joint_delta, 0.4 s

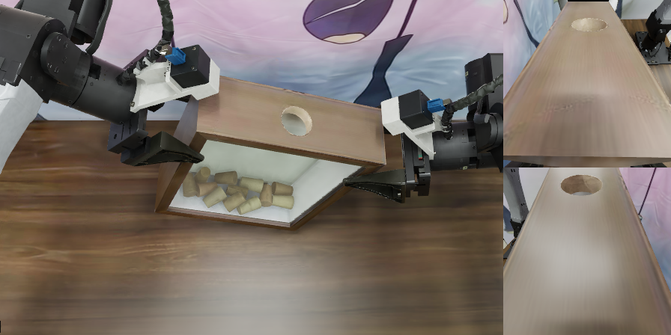R joints 2 89 66 -53 -76 -75, 288 -120 232, 4 97 -24, 100 -4 -1, 73. L joints -17 98 105 -81 47 67, 295 71 291, -3 -75 -66, -100 3 1, 73. Camera -3 5 859, 40 0 -92, 0 -100 0

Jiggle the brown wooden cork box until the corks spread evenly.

R503503467568466528460 L491510532471470490459
